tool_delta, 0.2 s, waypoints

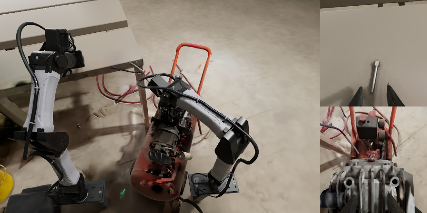R 64 689 484, 17 85 50, 96 -2 -29, 40. L -367 532 604, -15 64 76, 98 -1 20, 30. Camera 1363, 0 83 56, 100 0 0

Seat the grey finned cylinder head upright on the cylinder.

R504498502499500501460 L500500500500500500499
